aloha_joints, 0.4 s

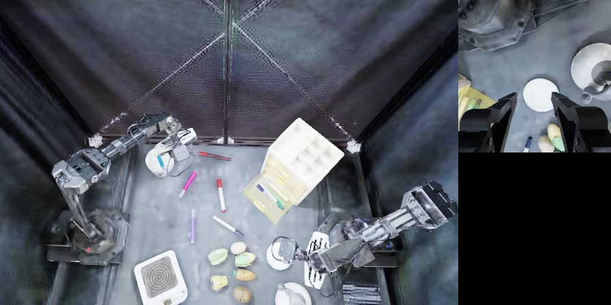R joints 26 -23 32 -3 89 43, -82 -284 193, 11 -10 -99, -95 26 -13, 41. L joints 53 17 1 -16 74 119, 308 170 126, -18 -19 -97, 48 -87 9, 42. Camera -171 4 1134, 44 -2 -90, 2 -100 3
[0.925, 0.297, 0.013, -0.275, 1.287, 2.069, 0.67, 0.460, -0.402, 0.554, -0.056, 1.550, 0.753, 0.67]

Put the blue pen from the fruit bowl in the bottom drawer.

[0.972, 0.332, -0.001, -0.259, 1.347, 2.125, 0.68, 0.460, -0.402, 0.554, -0.056, 1.550, 0.753, 0.68]
